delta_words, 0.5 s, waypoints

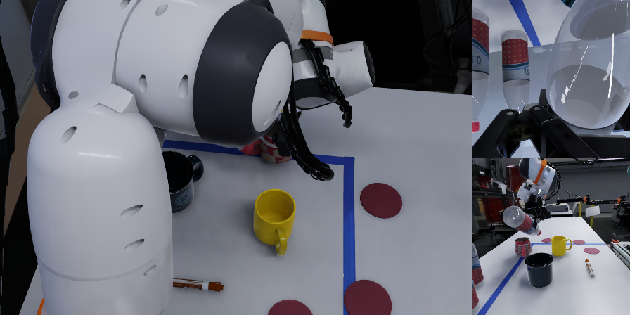R -77 735 649, -83 54 15, -24 -11 -96, 66. Camera 938, 0 80 60, 100 0 0

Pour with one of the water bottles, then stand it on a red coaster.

R left 94 down 22 near 63 tipaway 7 ccw 37 tipright 12 close 40
